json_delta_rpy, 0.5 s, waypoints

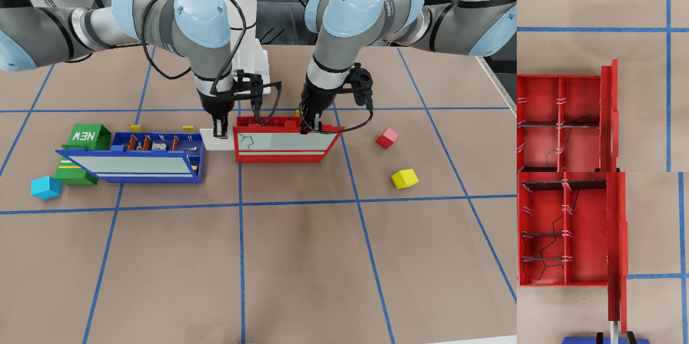R 446 -46 201, -3 0 -100, 100 -2 -3, 24. L 451 178 218, 0 0 -100, 100 -2 0, 14. Camera 803 7 704, -41 7 -91, 5 100 5

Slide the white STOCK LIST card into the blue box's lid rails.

{"right": {"position": {"x": -1.0, "y": 1.2, "z": -8.0}, "rotation": {"roll": 0.0, "pitch": 0.0, "yaw": 0.1}, "grip": 0.27}, "left": {"position": {"x": 0.1, "y": -0.1, "z": 0.2}, "rotation": {"roll": 0.1, "pitch": -0.1, "yaw": 0.1}, "grip": 0.01}}
